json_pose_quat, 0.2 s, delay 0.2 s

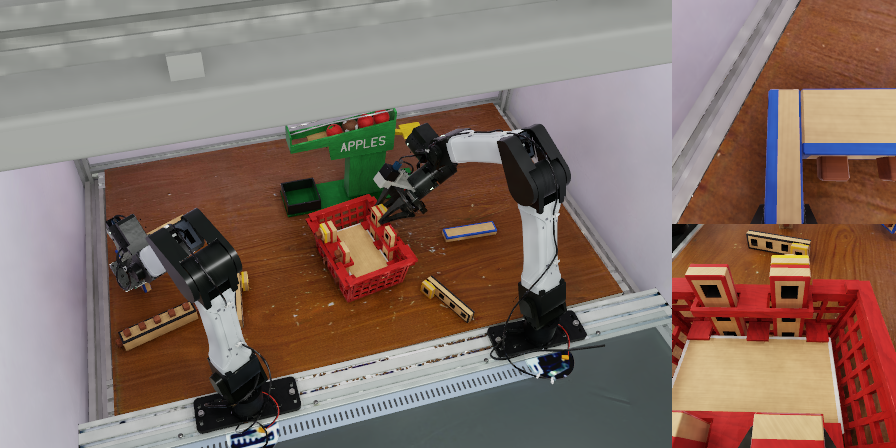R 321 -60 113, -14 84 -52, 99 16 0, 31. L 366 493 43, 61 29 -74, 43 -90 0, 15. Camera -598 311 1164, 65 -19 -74, -27 -96 1
{"right": {"position": [0.321, -0.060, 0.113], "rotation": [0.375, -0.564, -0.664, -0.317], "gripper": 0.031}, "left": {"position": [0.366, 0.493, 0.043], "rotation": [0.081, -0.910, -0.204, -0.352], "gripper": 0.015}}

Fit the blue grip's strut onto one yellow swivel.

{"right": {"position": [0.321, -0.064, 0.102], "rotation": [0.367, -0.577, -0.665, -0.302], "gripper": 0.060}, "left": {"position": [0.381, 0.465, 0.089], "rotation": [0.083, -0.892, -0.146, -0.420], "gripper": 0.000}}
